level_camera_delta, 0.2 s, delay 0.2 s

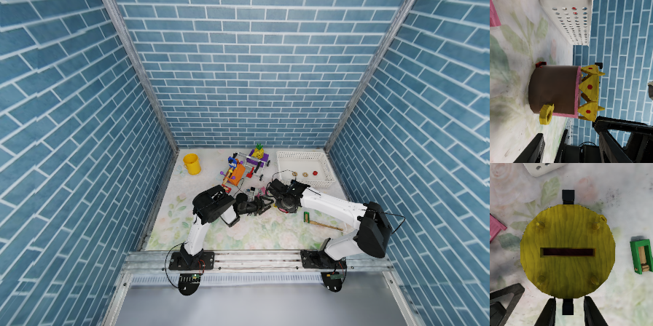R 219 757 370, 16 92 35, 90 0 -43, 29. L 146 795 392, 96 15 25, 14 -99 4, 53. Camera 864, 1 76 65, 100 -1 0

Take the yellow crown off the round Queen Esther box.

R499501499499500500471 L500500500500500500499
